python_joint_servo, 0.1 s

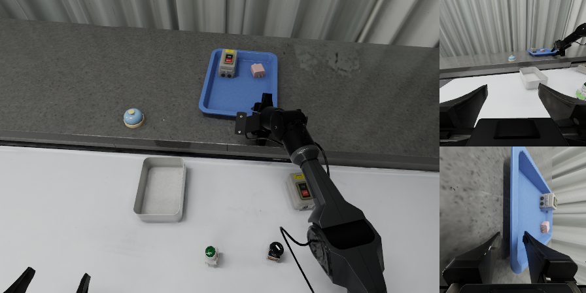R joints 17 142 -136 9 37 -83, 634 -127 122, 73 26 -63, 67 -8 74, 38. L joints -1 -2 3 -7 13 5, 183 274 163, 99 -8 -13, -9 -99 -8, 100. Camera 119 -33 689, 58 1 -82, 2 -100 0
right.servo_j([0.289, 2.484, -2.375, 0.154, 0.645, -1.456])
right.gripper.move(0.038)
left.servo_j([-0.021, -0.028, 0.057, -0.118, 0.221, 0.092])
left.gripper.move(0.100)

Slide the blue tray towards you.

right.servo_j([0.286, 2.438, -2.381, 0.156, 0.653, -1.460])
right.gripper.move(0.025)
